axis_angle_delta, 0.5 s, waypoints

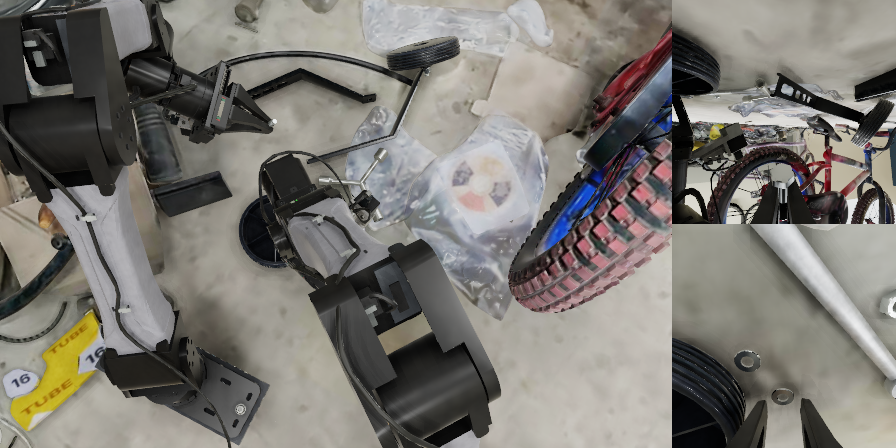R 217 110 19, -1 -1 -100, -27 -96 1, 26. L 348 260 115, 23 -81 -54, 96 29 -1, 7. Camera 90 17 851, 23 11 -97, 45 -89 0

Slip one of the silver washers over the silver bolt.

right position: -0.1 -0.1 -1.3; rotation: 0.24 0.39 0.89 0.5; gripper: 2.1
left position: 0.0 0.0 0.0; gripper: 0.0
